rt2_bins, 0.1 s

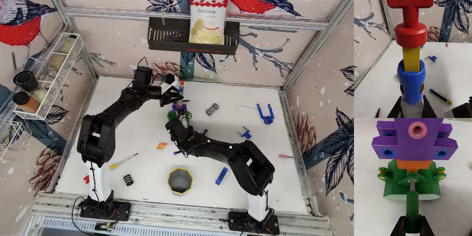R 385 23 83, 75 13 -65, 17 -99 0, 15. L 461 32 232, 17 -94 -28, -98 -17 -3, 18. Camera -92 14 935, 53 3 -85, 8 -100 1

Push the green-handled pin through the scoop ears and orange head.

0 128 128 128 128 127 128 255 128 127 128 128 128 128 254
